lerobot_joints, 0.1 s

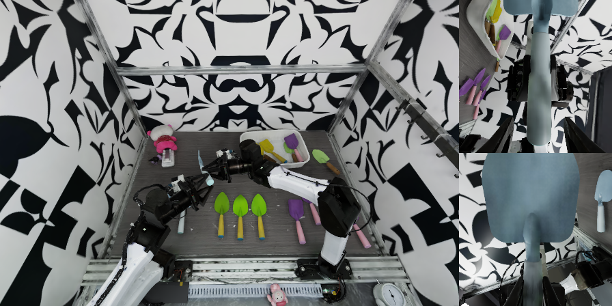R joints 44 107 80 12 -49 96, 291 147 270, -6 98 -16, -30 -17 -94, 20. L joints -22 33 28 2 26 -108, 231 136 289, 68 -73 -6, 29 19 94, 55. Camera -118 63 895, 62 -1 -78, -1 -100 0
{"right_j1.pos": 44.1, "right_j2.pos": 107.5, "right_j3.pos": 80.2, "right_j4.pos": 12.2, "right_j5.pos": -49.2, "right_j6.pos": 96.0, "right_grip.pos": 21, "left_j1.pos": -22.0, "left_j2.pos": 33.1, "left_j3.pos": 28.2, "left_j4.pos": 2.0, "left_j5.pos": 25.6, "left_j6.pos": -107.7, "left_grip.pos": 58}

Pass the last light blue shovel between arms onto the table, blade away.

{"right_j1.pos": 44.1, "right_j2.pos": 107.5, "right_j3.pos": 80.2, "right_j4.pos": 12.2, "right_j5.pos": -49.2, "right_j6.pos": 96.0, "right_grip.pos": 0, "left_j1.pos": -23.4, "left_j2.pos": 35.4, "left_j3.pos": 28.0, "left_j4.pos": 5.3, "left_j5.pos": 23.1, "left_j6.pos": -108.9, "left_grip.pos": 54}
